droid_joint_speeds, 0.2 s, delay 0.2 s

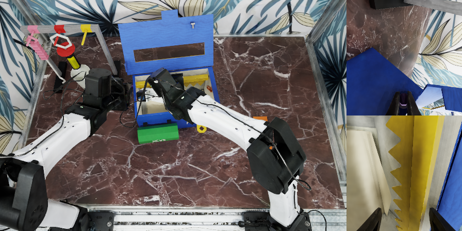R joints 45 118 92 -24 28 -61, 431 16 129, 71 6 -70, 69 8 72, 68. L joints -16 91 53 0 6 -105, 424 164 142, 72 -32 -62, 67 8 74, 13. Camera 3 1 867, 40 2 -92, 0 -100 -2

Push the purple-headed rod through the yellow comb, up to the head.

[0.00, 0.00, 0.00, 0.00, 0.00, 0.00, 0.28, 0.00, 0.00, 0.00, 0.00, 0.00, 0.00, 1.00]
